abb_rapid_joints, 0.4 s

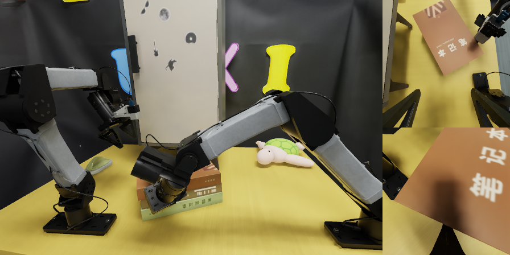R joints 95 135 108 -35 32 44, 36 163 65, 49 46 -74, 69 -73 0, 0. L joints -3 72 72 -91 31 94, 172 304 215, -4 -51 -86, -99 12 -2, 90. Camera -411 -2 414, 96 12 -26, 11 -99 -5
T_ROB_R: MoveAbsJ [95.3,134.6,108.4,-34.5,32.1,43.7], vmax, fine, tool0;
T_ROB_R: g_MoveTo 0.0;
T_ROB_L: MoveAbsJ [-3.5,71.8,72.1,-91.4,30.9,94.2], vmax, fine, tool0;
T_ROB_L: g_MoveTo 90.5;

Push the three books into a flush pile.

T_ROB_R: MoveAbsJ [98.1,130.6,105.7,-37.2,33.3,46.6], vmax, fine, tool0;
T_ROB_R: g_MoveTo 40.0;
T_ROB_L: g_MoveTo 91.7;
